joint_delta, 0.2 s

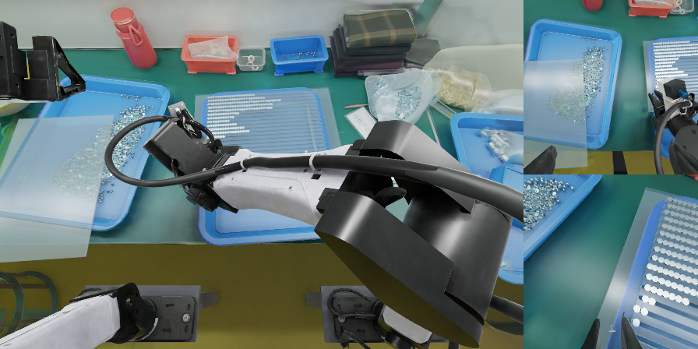R joints 56 114 68 -4 23 23, 324 145 51, 65 29 -70, 42 -91 1, 15. L joints 14 77 100 -84 7 11, 276 275 311, 49 0 -87, 1 -100 1, 92. Camera 50 1 552, 40 0 -91, 0 -100 0

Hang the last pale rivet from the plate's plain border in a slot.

R500501495500499500499
